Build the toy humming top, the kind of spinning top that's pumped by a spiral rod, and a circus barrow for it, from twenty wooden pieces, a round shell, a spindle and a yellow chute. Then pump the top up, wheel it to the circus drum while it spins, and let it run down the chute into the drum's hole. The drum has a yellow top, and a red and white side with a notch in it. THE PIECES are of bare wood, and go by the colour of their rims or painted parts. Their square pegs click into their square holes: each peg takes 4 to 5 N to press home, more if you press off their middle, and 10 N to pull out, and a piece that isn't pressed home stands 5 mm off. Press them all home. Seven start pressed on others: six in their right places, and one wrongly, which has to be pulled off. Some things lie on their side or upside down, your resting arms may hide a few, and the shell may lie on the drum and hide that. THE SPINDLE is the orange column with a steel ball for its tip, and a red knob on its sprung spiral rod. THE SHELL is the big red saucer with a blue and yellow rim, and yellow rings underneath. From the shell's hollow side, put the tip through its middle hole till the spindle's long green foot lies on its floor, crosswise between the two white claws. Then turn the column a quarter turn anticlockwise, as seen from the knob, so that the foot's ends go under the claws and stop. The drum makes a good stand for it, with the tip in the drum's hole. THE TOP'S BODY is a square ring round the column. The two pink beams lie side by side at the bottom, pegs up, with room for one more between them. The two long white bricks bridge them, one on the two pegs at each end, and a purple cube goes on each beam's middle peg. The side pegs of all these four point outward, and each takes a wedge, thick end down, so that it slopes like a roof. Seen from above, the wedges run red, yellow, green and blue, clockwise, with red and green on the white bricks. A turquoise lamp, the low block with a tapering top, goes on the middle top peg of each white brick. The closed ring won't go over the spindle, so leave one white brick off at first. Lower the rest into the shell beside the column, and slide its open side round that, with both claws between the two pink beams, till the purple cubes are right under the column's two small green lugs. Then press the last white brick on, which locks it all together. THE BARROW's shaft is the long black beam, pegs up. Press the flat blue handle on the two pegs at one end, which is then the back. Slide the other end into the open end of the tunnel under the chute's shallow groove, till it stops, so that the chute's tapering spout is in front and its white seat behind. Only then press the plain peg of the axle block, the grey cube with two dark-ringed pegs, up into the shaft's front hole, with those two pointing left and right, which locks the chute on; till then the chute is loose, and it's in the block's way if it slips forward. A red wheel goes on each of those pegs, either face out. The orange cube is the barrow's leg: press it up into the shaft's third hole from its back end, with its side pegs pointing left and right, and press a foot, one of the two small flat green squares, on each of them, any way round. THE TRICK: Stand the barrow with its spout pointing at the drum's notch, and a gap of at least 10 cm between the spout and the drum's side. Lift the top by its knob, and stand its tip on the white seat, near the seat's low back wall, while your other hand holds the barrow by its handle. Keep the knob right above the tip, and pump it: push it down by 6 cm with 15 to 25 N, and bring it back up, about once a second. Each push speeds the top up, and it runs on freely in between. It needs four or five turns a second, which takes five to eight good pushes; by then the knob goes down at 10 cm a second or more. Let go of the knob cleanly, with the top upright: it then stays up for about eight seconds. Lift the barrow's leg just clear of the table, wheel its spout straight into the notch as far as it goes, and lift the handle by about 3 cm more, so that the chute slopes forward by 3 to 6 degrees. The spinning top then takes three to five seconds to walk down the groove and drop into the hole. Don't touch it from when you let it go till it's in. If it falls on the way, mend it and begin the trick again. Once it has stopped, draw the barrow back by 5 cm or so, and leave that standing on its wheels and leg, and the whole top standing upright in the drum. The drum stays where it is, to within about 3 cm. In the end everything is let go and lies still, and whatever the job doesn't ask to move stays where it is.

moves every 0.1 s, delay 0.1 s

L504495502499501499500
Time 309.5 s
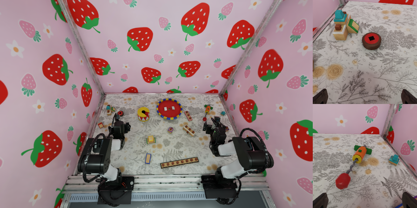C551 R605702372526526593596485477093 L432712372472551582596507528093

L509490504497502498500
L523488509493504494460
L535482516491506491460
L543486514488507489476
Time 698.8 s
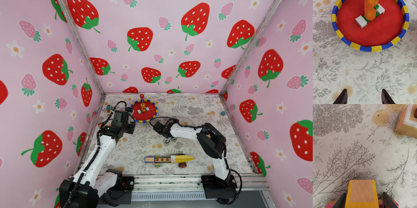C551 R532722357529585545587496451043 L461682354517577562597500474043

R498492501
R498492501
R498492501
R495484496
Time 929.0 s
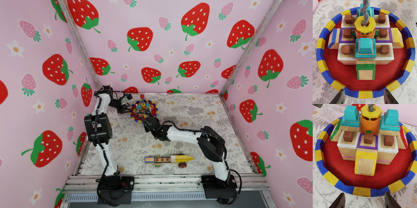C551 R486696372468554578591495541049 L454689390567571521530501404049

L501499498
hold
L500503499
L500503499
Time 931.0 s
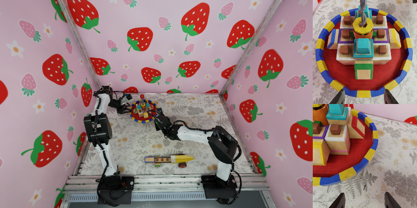C551 R507697374477555580595494531049 L454688390567571521529501404050

R537498513502510502500
R537498513502510502500
R537498513502510502500
R543498515501512502500
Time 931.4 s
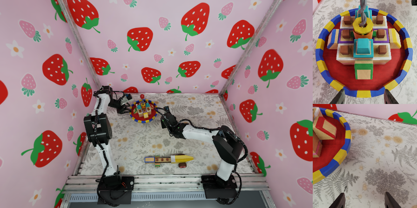C551 R520697379485555582597494522049 L454688390567571521529501404050

R536497513501510502500
R537497512502510502500
R538499510501510501500
R544500510501512501500
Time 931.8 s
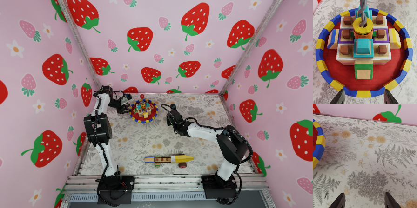C551 R531696383493555583599494512049 L454688390567571521529501404050

R537499510501511501500
R538499508501511501500
R539500508501511501500
R546501508501512501500
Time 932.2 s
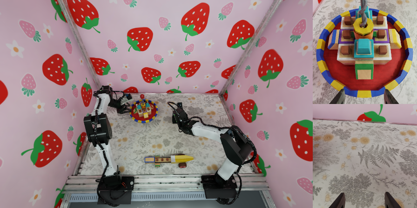C551 R543696386501555584600494502049 L454688390567571521529501404050

R539500507501511501500
R538499506501511501500
R538499505501511501500
R545501505501512500500
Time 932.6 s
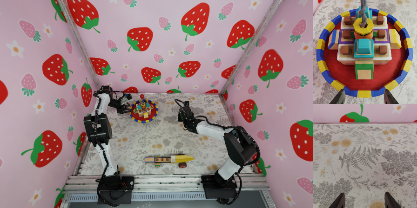C551 R555696389510554583600495492049 L454688390567571521529501404050

R539502504501511500500
R539501503501511500500
R539500502501511501500
R545500502501513501500
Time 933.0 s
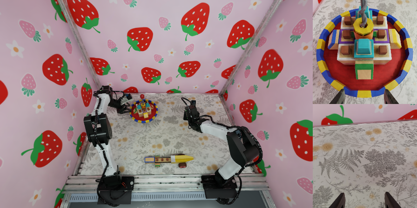C551 R567696391519555582598494481049 L454688390567571521529501404050

R539500502501511501500
R538502500501511500500
R539502498501511500500
R546502497501513500500
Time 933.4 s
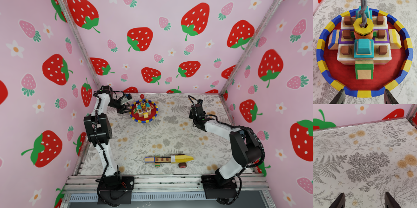C551 R580696391527555579596494471049 L454688390567571521529501404050

R539500498501511500500
R538500497501511500500
R539500495501511500500
R545501493501513500500
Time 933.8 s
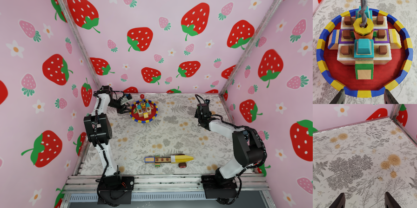C551 R592696391536554576592494461049 L454688390567571521529501404050

R538502494501511500500
R537502493501511500500
R538501492501512500500
R544501490501513500500
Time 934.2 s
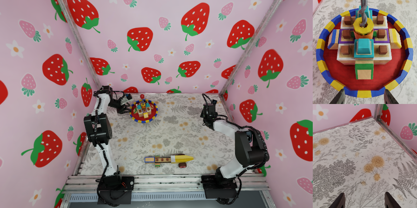C551 R604696390544554571587494451049 L454688390567571521529501404050

R538500491501512500500
R532501490501510500500
R526502491501508500500
R524502490501508500500
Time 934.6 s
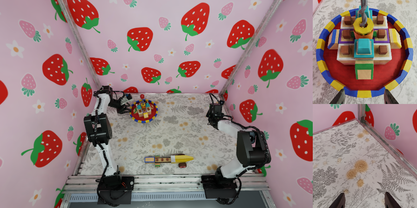C551 R614695388551554567582494443049 L454688390567571521529501404050

R522502491501507500500
R518501493501506500500
R515501494501506500500
R514501495501505500500
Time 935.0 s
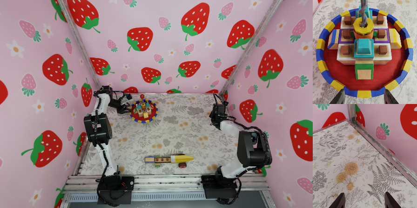C551 R621696386555554564578494438049 L454688390567571521529501404050

R513501495501505500500
R513501495501505500500
R512501495501505500500
R510501495501504500500
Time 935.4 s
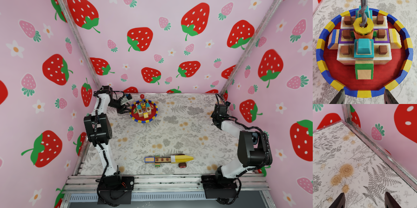C551 R624696386556554562577494436049 L454688390567571521529501404050

R508501496501503500500
R506501496501503500500
R504501497
R503501497
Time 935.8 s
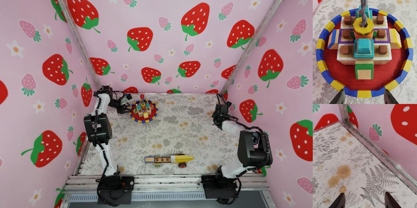C551 R625696385557554562576494435049 L454688390567571521529501404050

R503501497
R503501497
R503501497
R503501498
R502500499
hold
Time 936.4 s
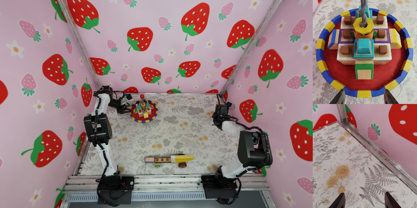C551 R626696385558553561575495434049 L454688390567571521529501404050

hold
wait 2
L495501494495495503507
L489502489490490506507
L486503483485485508500
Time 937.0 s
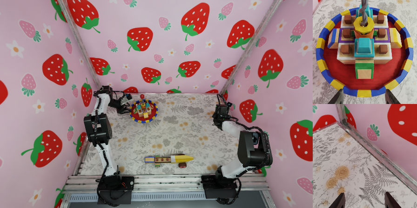C551 R626696385558553561574495433049 L453689390565573521532499405056

L484502478483482509500
L484499474483480510500
L484495472484479511500
L484494472485479512500
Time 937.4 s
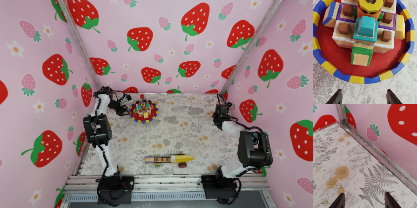C551 R626696385558553561574495433049 L450691385555581518547487413056

L486496472485479512500
L487498472485479512500
L488499471485478513500
L490498471485478514500
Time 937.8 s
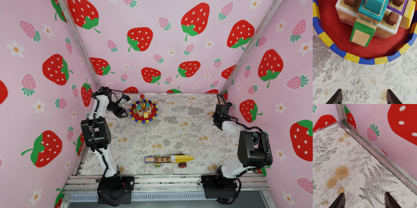C551 R626696385558553561574495433049 L445691378542589515565482426056

L492497471486478514500
L492496470488478515500
L491497469488478516500
L490496469490478517500
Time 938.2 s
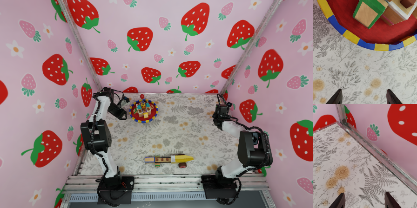C551 R626696385558553561574495433049 L443691372527596510580483443056

L490495471491478517500
L489494470492477518500
L489493470493477518500
L505494474496488514500
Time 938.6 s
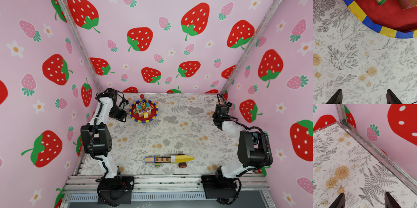C551 R626696385558553561574495433049 L442690365511599506592492460056

L521495477498498510500
L535497480499507506500
L528497484500507504500
L528497485500509503500
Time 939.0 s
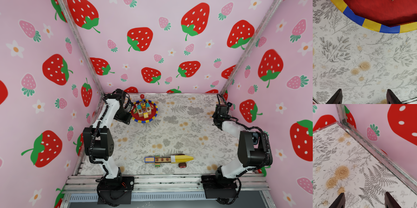C551 R626696385558553561574495433049 L451690361505600504590497458056

L530497484501510503500
L535497483501513503500
L529497484501511502500
L527496484501510502500
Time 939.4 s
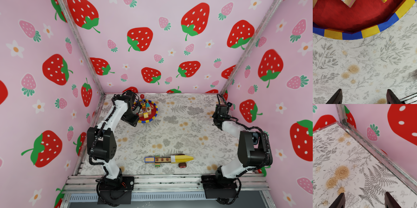C551 R626696385558553561574495433049 L464690358505600502582497443056

L528497483502511502500
L534497480502513502500
L528497482502511502500
L526497483502511501500
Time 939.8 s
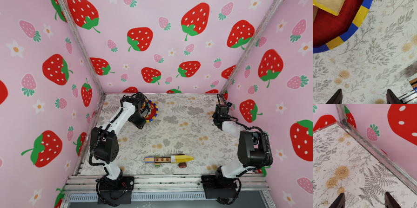C551 R626696385558553561574495433049 L476690353505600501573497432056

L527498482502511501500
L532499479502513501500
L527499481502511501500
L526500481502511501500
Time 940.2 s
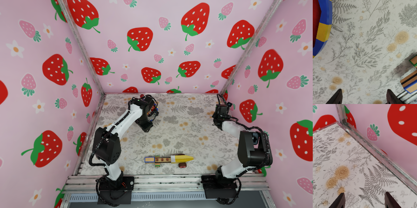C551 R626696385558553561574495433049 L484690349505600501565497424056

L527501481502511501500
L532502478502513501500
L527503482502511501500
L526504483502510501500
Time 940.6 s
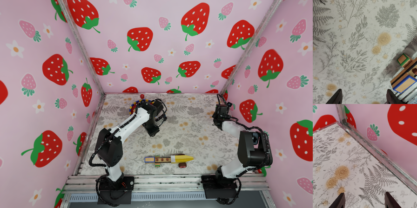C551 R626696385558553561574495433049 L496690341505600500551498414056

L527506482502511501500
L532508479502513501500
L528507483502511500500
L527507483502510500500
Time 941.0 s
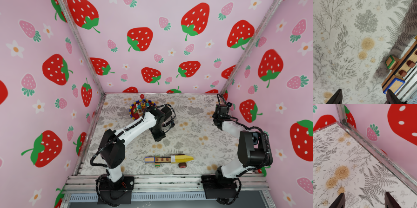C551 R626696385558553561574495433049 L505692334505600499538497408056

L528508482502510500500
L532509478503512500500
L528507482503510499500
L526507482503510498500
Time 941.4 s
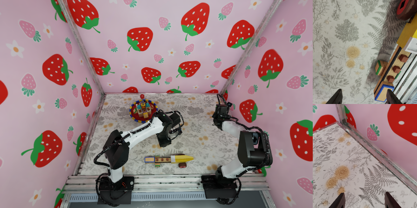C551 R626696385558553561574495433049 L513694327504600498527497404056

L526508481503510498500
L528511476503511499500
L525511478502510500500
L520511481502508500500
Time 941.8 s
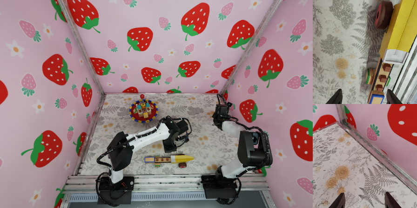C551 R626696385558553561574495433049 L522698318504600498513497401056

L515509485502506499500
L513507487503505498500
L511507487502505498500
L508509488502504500500
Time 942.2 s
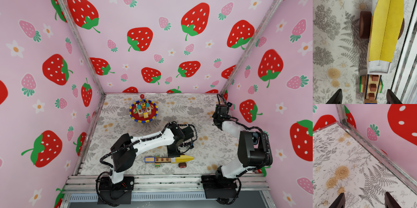C551 R626696385558553561574495433049 L526699313505600498506498400056

L505510490501503501500
L503511492501503501500
L503511492
L502510492501502501500
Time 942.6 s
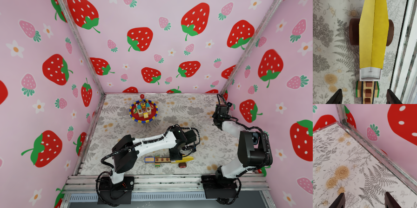C551 R626696385558553561574495433049 L528700311506600498503498400056

L502510492501503501500
L501509493
L499508496
L498507498
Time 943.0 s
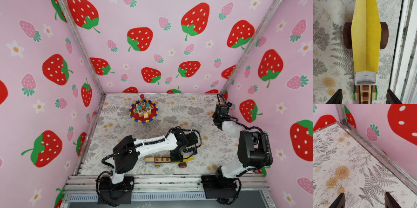C551 R626696385558553561574495433049 L530701309506600498500498400056

L497507499
L497507499
L497507499
L498505499
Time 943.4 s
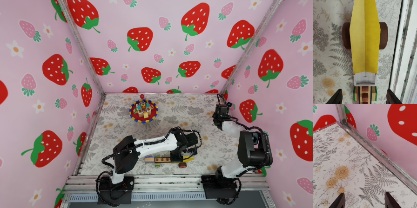C551 R626696385558553561574495433049 L529702308505600498500498400056

L500503499
hold
hold
hold
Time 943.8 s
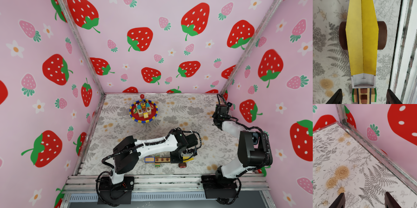C551 R626696385558553561574495433049 L529703308505600499500499400056

hold
hold
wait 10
L501509500501500500500
L502518500
